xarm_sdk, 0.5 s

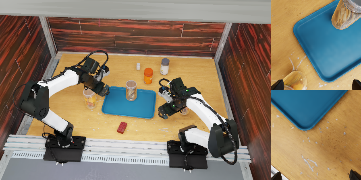R 155 -204 123, 30 31 -90, 63 -77 -5, 91. L 267 152 152, 42 -33 -85, -59 -81 2, 91. Camera -606 -72 1093, 68 3 -73, 5 -100 1
right.set_servo_cartesian([154.7, -204.3, 122.7, -176.6, -25.5, 38.0])
right.set_gripper_position(841)
left.set_servo_cartesian([266.6, 151.7, 152.0, 178.6, -32.0, -35.4])
left.set_gripper_position(840)

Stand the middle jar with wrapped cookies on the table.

right.set_servo_cartesian([143.8, -139.4, 116.4, -177.9, -22.4, 46.9])
right.set_gripper_position(847)
left.set_servo_cartesian([294.3, 83.4, 157.4, 179.6, -35.1, -38.9])
left.set_gripper_position(848)
